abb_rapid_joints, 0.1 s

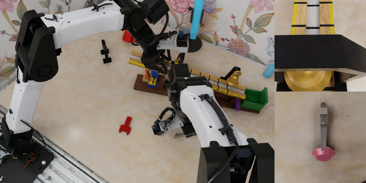R joints 38 112 84 -58 20 -102, 340 -122 67, 27 -24 -93, 67 74 0, 55. L joints -22 124 114 -55 27 44, 451 45 143, 19 -55 -81, -95 -32 0, 59. Camera -7 -140 714, 46 30 -83, 54 -84 -1
T_ROB_R: MoveAbsJ [37.5,111.7,84.1,-57.8,20.3,-101.5], vmax, fine, tool0;
T_ROB_R: g_MoveTo 55.0;
T_ROB_L: MoveAbsJ [-21.6,124.2,113.9,-54.8,26.7,43.5], vmax, fine, tool0;
T_ROB_L: g_MoveTo 58.5;

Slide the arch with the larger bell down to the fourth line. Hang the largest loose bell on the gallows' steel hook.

T_ROB_R: MoveAbsJ [37.5,111.2,83.7,-58.1,19.1,-101.5], vmax, fine, tool0;
T_ROB_R: g_MoveTo 55.8;
T_ROB_L: MoveAbsJ [-21.8,124.3,114.5,-54.8,26.4,43.4], vmax, fine, tool0;
T_ROB_L: g_MoveTo 59.2;
